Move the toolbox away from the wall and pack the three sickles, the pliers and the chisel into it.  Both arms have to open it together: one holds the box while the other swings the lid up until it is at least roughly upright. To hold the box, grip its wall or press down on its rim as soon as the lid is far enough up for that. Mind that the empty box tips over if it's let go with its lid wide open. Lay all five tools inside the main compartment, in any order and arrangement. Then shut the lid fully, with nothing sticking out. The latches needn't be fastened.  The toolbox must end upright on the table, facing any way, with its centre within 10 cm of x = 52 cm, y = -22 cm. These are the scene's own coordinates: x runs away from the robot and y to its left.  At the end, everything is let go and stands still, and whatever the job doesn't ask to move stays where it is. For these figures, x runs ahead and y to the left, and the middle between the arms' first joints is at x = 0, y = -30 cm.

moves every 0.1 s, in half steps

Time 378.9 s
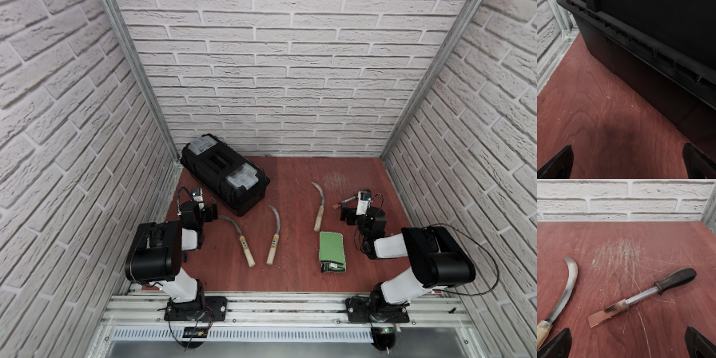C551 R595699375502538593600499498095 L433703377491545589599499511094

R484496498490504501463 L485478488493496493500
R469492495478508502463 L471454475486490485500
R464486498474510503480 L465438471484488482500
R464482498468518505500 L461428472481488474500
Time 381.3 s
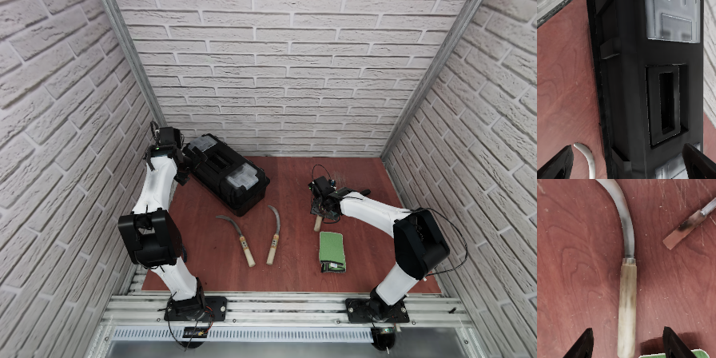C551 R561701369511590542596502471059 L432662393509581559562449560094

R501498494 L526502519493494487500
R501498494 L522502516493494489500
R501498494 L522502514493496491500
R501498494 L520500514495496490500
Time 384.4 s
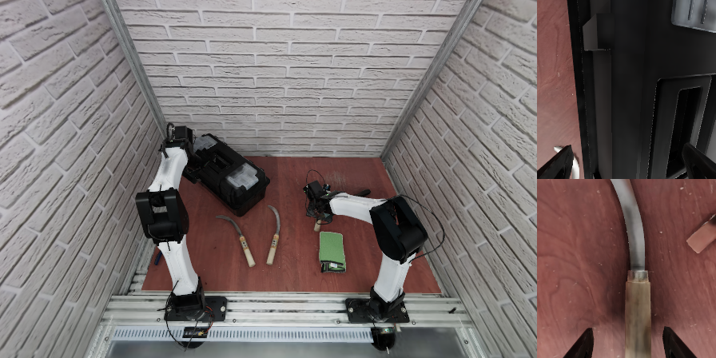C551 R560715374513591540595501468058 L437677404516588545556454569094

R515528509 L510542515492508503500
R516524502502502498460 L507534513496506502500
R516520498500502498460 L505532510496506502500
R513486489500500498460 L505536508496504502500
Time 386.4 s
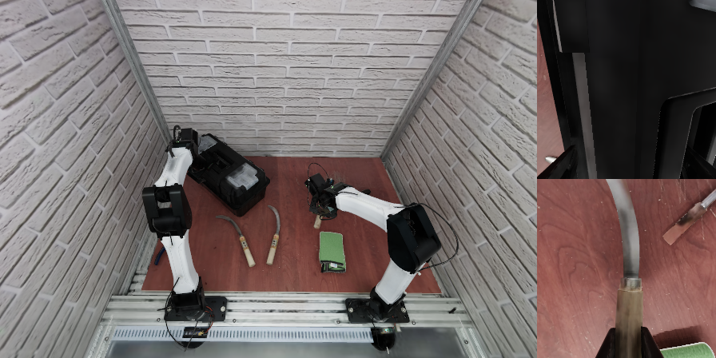C551 R560701370514592537594499467022 L439683407519588543558455568087

R506470503508502501490 L494518499
R505470506508502501490 L494518499
R505470506508502501490 L494518499
R505470506510502501490 L494518499
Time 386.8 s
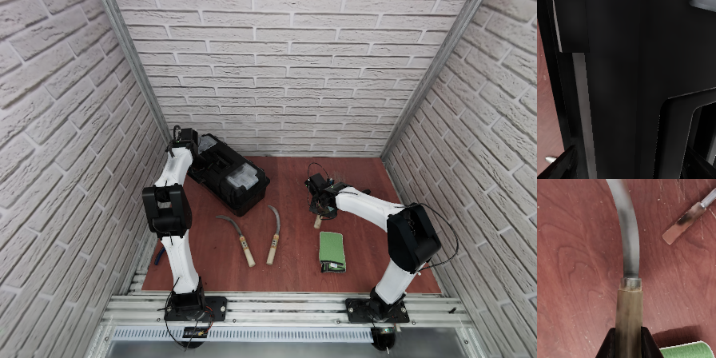C551 R560701370514592537594499467022 L439683407519588543558455568087

R505472506508502501490 L494518499
R507472505508502501490 L494518499
R507472505508502501490 L494518499
R505472506508502501490 L494518499
R505472506508500501490 L494518499
R505472506510502501490 L494518499
R505472506510502501490 L494518499
R505472506508502501490 L494518499
R507472505508500501490 L494518499
R507472505508500501490 L494518499
R505472506510500501490 L494518499
R507472505510502501490 L494518499
R507472505508502501490 L494518499
R507474505508500501490 L494518499
R505474506508500501490 L494518499
R505474506508500501490 L494518499
R507474505508500501490 L494518499
R507474505508500501490 L494518499
R492472479508500501490 L502516500496490504490
R481470452508498501490 L510514501496478504490
R478470438508496499490 L514514503496474504490
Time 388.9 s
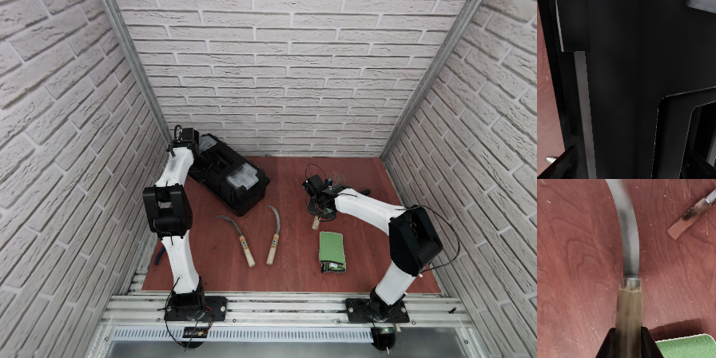C551 R558700368512592538595501468022 L440682407516589543558456568086

R480480424506498499490 L519514504496466500490
R486490423506500497490 L524514504496460496490
R485498417 L528514503495456492490
R496498438504504496490 L524514500497460490490
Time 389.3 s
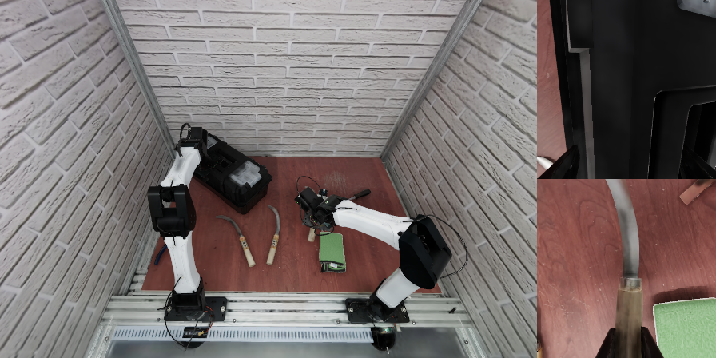C551 R550699354509592539597501474022 L442682408505589545553460575084

R496496440506504497490 L528514499497458488490
R495498436506504497490 L530514501497456486490
R492500424506502497490 L536514500496450484490
R494496442506502497490 L530514499496456484490
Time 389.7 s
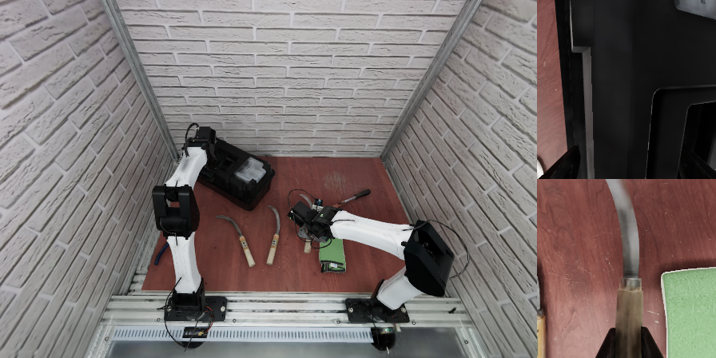C551 R544700343508592539597501477022 L446682409499589546543459581083

R498500444506504497490 L534514500498458484490
R498506440506504497490 L540516500496458484490
R492510426506502495490 L548516501496456484490
R498506442506504497490 L542518500496462484490
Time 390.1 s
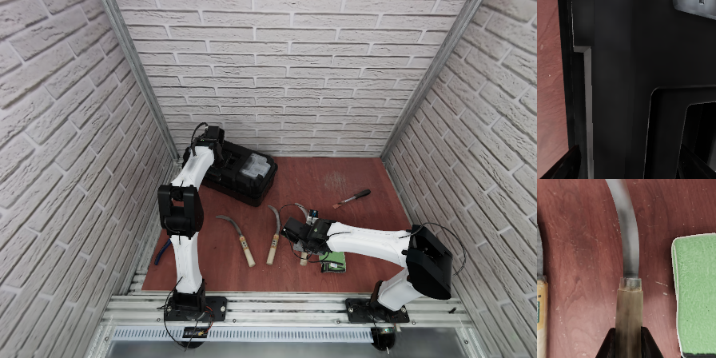C551 R539702332507592539598502480022 L451681409493589546532459585081

R506526461506506497490 L548520499498464484490
R513550471506508497490 L556520498498462484490
R511562473506506495490 L560520498498462484490
R504568481506504497490 L576522496498462484490
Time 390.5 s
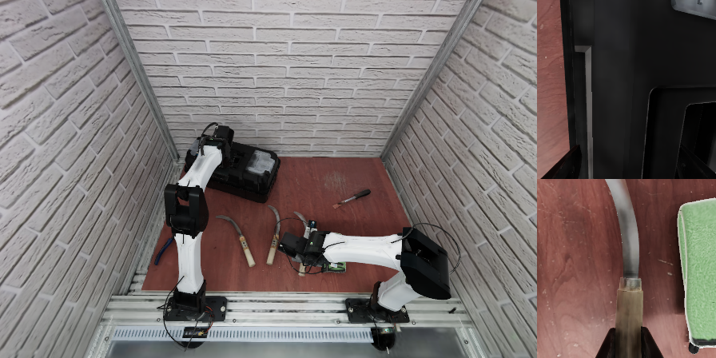C551 R539709326508592539598501479022 L456681409488588545522458588080

R504566496508504499490 L590522493498464484490
R509554505508504499490 L603522487496470484490
R509540507508504499490 L613524482496478484490
R507522507508502499490 L589526485497484486490
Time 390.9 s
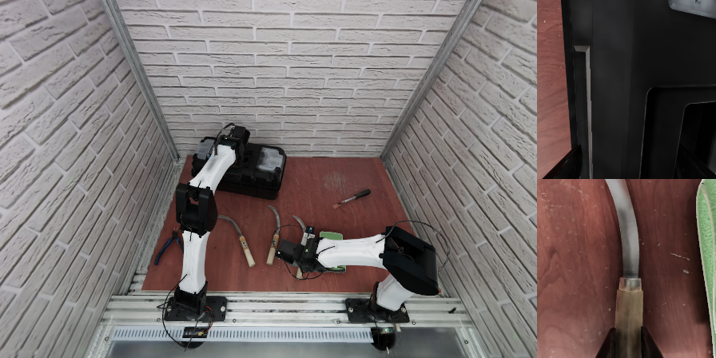C551 R538716326507591541597502477022 L468680408484588544511457590079

R512516503504500498524 L590526481497492486490
R518512498502500496524 L602528477497496486490
R520510498501500494521 L590526481497494488490
R528482501501504494500 L596528478497500488490
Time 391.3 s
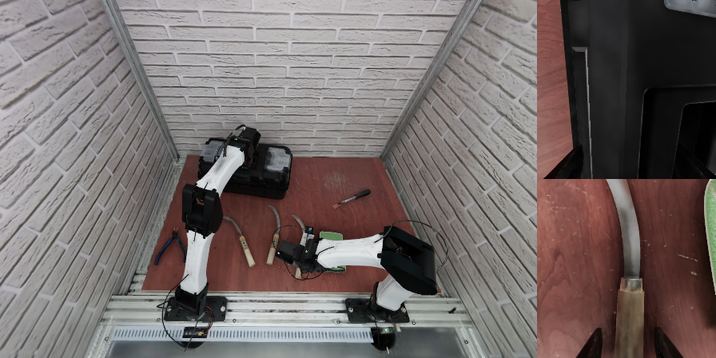C551 R537717326506591541597504477044 L476679406484588545508456589077

R537452506501508492500 L590528481495502488490
R541428510501510492500 L585530481495504490490
R547416529502516496500 L586530479493506491490
R561422544502520496500 L590532477495508492490
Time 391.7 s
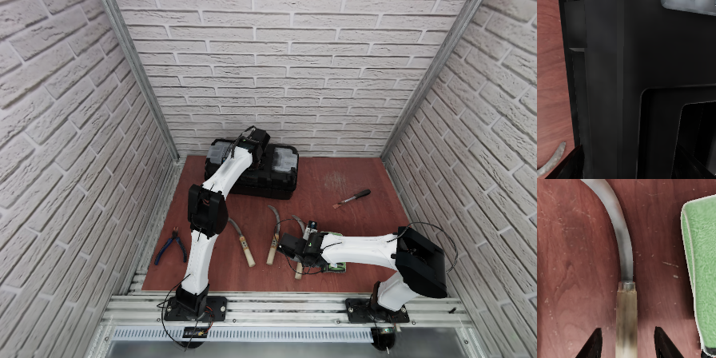C551 R539708329508591541596505472044 L484679404485588545507455589076

R578434550501522492500 L592532474493510493490
R563458528499514490500 L576532478493510493490
R561464530499512490516 L574534478493510493490
R564464538499514492516 L574534476493512495490
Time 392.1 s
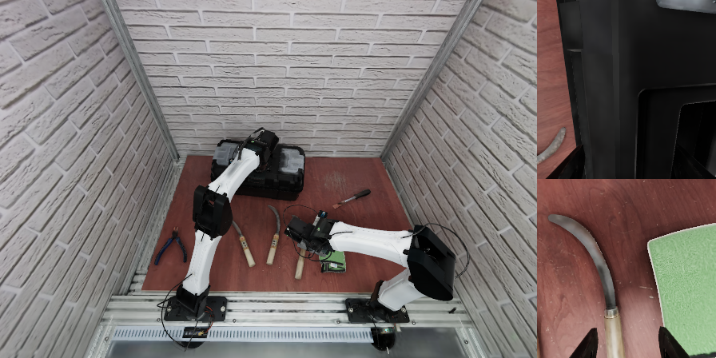C551 R547702336514591540592503462055 L490679402487588546508455589075

R574458553499518494508 L580534474491512495490
R556462540502512496500 L572534476491512495490
R554468537502510496500 L578536474491514495490
R560474536500512496500 L580536472491514495490
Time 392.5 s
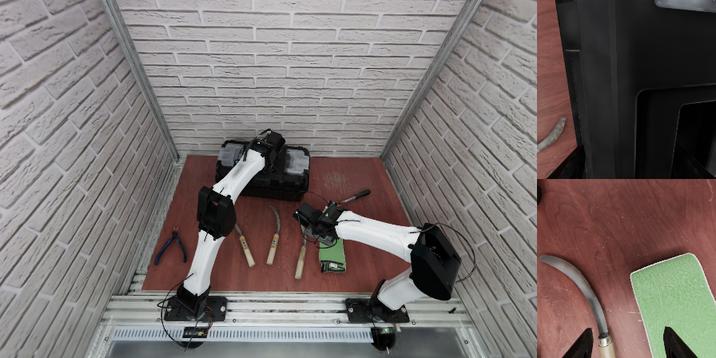C551 R555698344518591538588503452059 L496679401488588546509454589074

R573472549500516496500 L583536469492516497490
R558476536500512498500 L574536472492514497490
R554482533500510498500 L560536476492514497490
R558486534498510498500 L546538481492512497490
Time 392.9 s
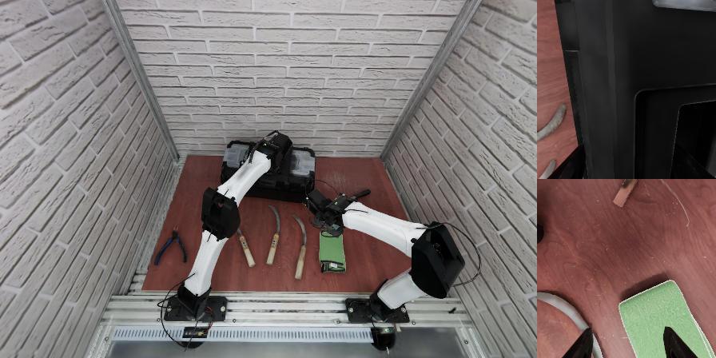C551 R563696351522590537583503445059 L501678399489588547510454588074

R571486547498516500500 L537538484490512499490
R554490537500512500500 L535538484490512499490
R550498533498508498500 L535538484490512499490
R550504537496510498500 L535538484490512499490
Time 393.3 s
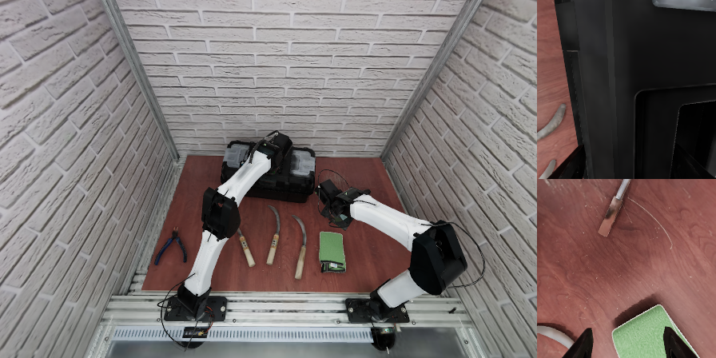C551 R574694358526590535577503436059 L502678399489588547510454588073

R564504552498514500500 L535538484490512499490
R550502539498512500500 L535538484490512499490
R544502540500510500500 L535538484490512499490
R545502546500512500500 L535538484490512499490
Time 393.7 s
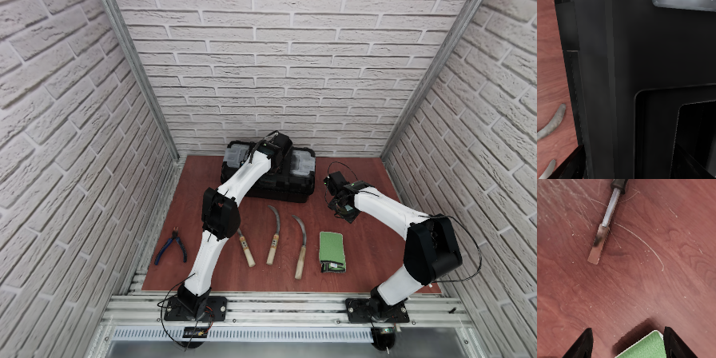C551 R582694365529590532571502429059 L502678399489588547510454588073

R558504558500516500500 L535538484490512499490
R549504543500512500500 L535538484490512499490
R545506544500512500500 L535538484490512499490
R545506548498514500500 L535538484490512499490
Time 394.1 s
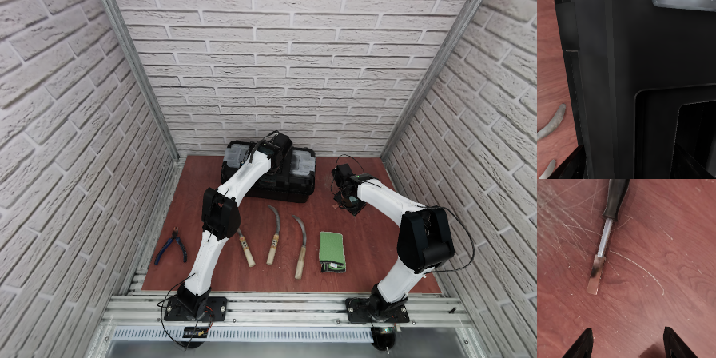C551 R590695374532590530564503423059 L502678399489588547510454588073

R555508563498518500500 L535536484492512497490
R547508541496514500500 L535538484490512497490
R544510538496514500500 L535538484490512499490
R544512540496516500500 L535538484490512499490
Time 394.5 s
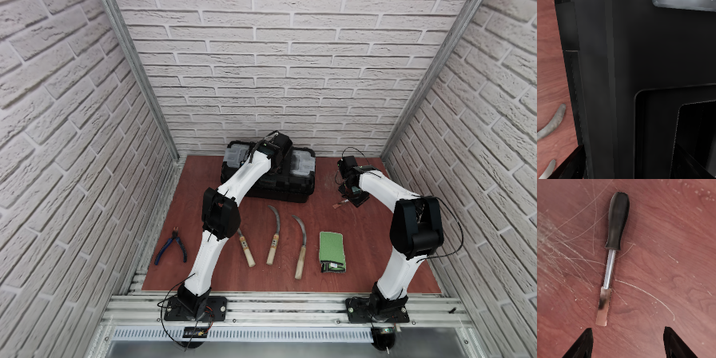C551 R597696382534590528557504418059 L502678399489588547510454588073

R548514553496518500500 L535538484490512499490
R544514538496516500500 L535538484492512499490
R539514526494516499500 L535538484492512497490
R530514517494514499500 L535538484490512497490
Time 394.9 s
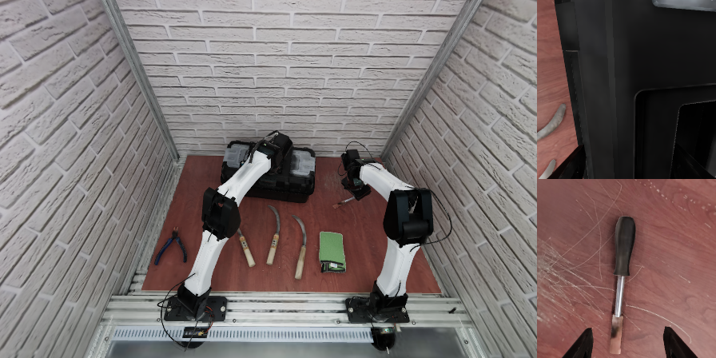C551 R603697392536590525550504413059 L502678399489588547510454588073

R530514519494512499500 L535538484490512499490
R531516513494512499500 L535538484490512499490
R531512507494512499500 L535538484492512497490
R527510505494510499500 L535538484492512497490
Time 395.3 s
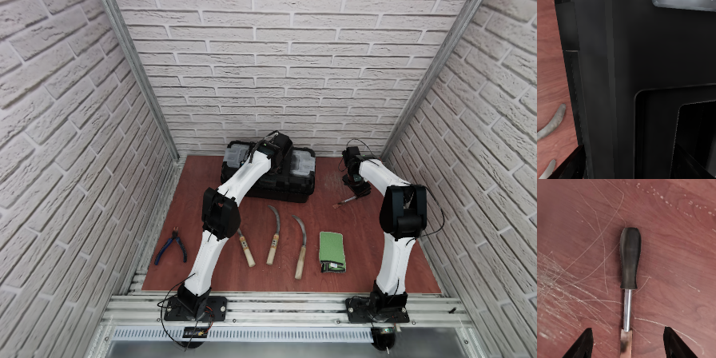C551 R605699396537590523545504411059 L502678399489588547510454588073

R522508504494508499500 L535538484490512499490
R522510502494508499500 L535538484490512499490
R522512500494508499500 L535538484490512499490
R524512500494508499500 L535538484490512497490
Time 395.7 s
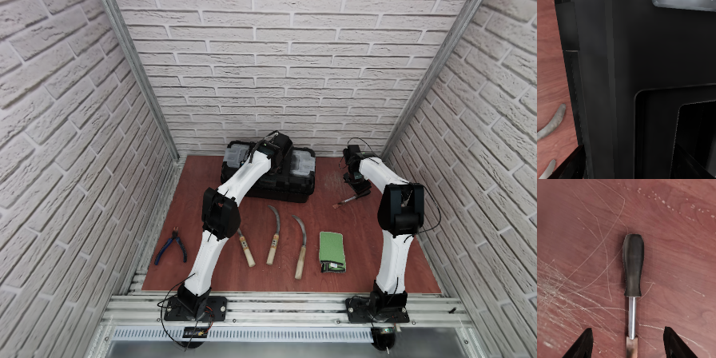C551 R607700399537590522543504410059 L502678399489588547510454588073

R520510496496506498500 L535538484492512499490
R517508492496504496500 L535538484490512499490
R513506491496504496500 L535538484490512499490
R513506491496504496500 L535538484492512497490
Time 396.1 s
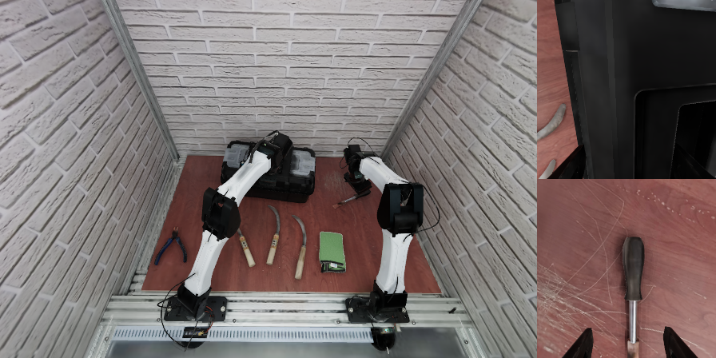C551 R608700399537590521542504409059 L502678399489588547510454588073

R513506491496502496500 L535538484492512497490
R513506491496502496500 L535538484490512499490
R513506491496502496500 L535538484490512499490
R513506491496502496500 L535538484490512499490
R513506491496502496500 L535538484490512497490
R513506491496502496500 L535538484490512497490
R511506491496502496500 L535538484490512499490
R511506491496502496500 L535538484490512499490
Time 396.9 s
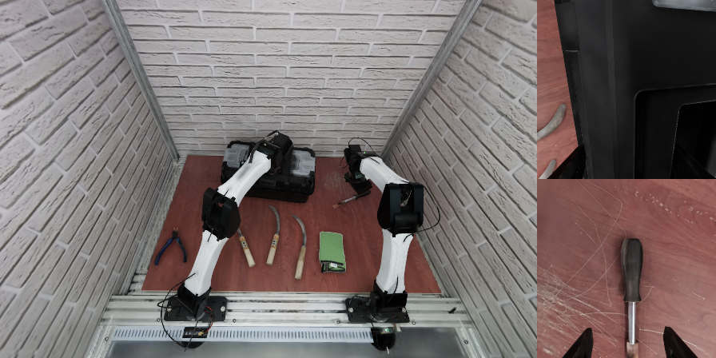C551 R608700399538590521541504409059 L502678399489588547510454588073

R507506491 L535538484492512499490
R505506493 L535538484490512497490
R505506493 L535538484490512499490
R505506493 L535538484490512499490
R505506493 L535538484490512497490
R505506493 L535538484492512497490
R505506493 L535538484490512499490
R505506493 L535538484490512499490
R505506493 L535538484492512497490
R505506493 L535538484490512497490
R503506494 L535538484490512499490
